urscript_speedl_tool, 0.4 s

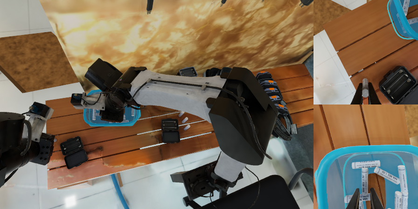R -81 585 206, -35 94 0, -1 -1 100, 18. L -232 563 110, 12 87 48, 97 0 -24, 10. Camera 615, 15 91 39, 99 -16 0

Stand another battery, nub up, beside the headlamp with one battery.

speedl(in_tool([-0.009, -0.001, 0.025, 0.00, 0.00, 0.00]), a=5) # right
rq_move(209) # right
speedl(in_tool([-0.013, -0.001, 0.022, 0.00, 0.00, 0.00]), a=5) # left
rq_move(239) # left
